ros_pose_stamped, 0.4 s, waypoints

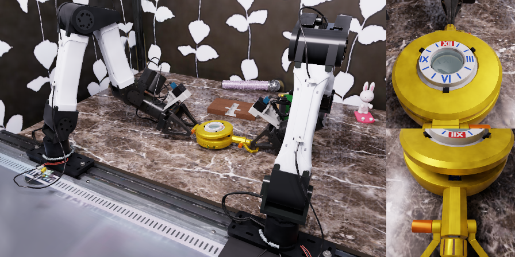R 306 -144 24, -9 81 -57, 99 12 0, 0. L 280 53 36, 11 -93 -36, -99 -12 0, 50. Camera -500 -400 527, 76 44 -48, 49 -87 -1
right_pose: {position: {x: 0.3056, y: -0.1438, z: 0.0244}, orientation: {x: -0.590, y: -0.663, z: -0.307, w: 0.344}}
right_gripper: {position: 0.0000}
left_pose: {position: {x: 0.2799, y: 0.0532, z: 0.0359}, orientation: {x: 0.616, y: -0.548, z: 0.425, w: 0.375}}
left_gripper: {position: 0.0502}

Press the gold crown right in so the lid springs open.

right_pose: {position: {x: 0.3038, y: -0.1297, z: 0.0318}, orientation: {x: -0.576, y: -0.661, z: -0.318, w: 0.362}}
left_pose: {position: {x: 0.2785, y: 0.0446, z: 0.0451}, orientation: {x: 0.591, y: -0.561, z: 0.435, w: 0.383}}
left_gripper: {position: 0.0448}
